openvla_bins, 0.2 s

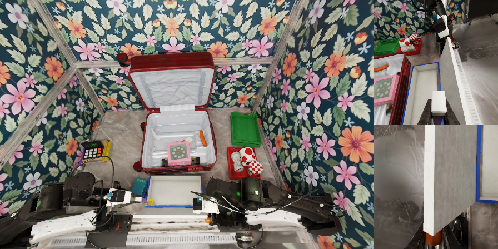R 95 366 621, -41 76 51, 1 -56 83, 21. L -174 262 567, 90 23 38, -3 89 -46, 14. Camera 897, -2 -64 -77

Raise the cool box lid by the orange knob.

127 128 128 127 129 129 29 126 133 135 128 128 128 0
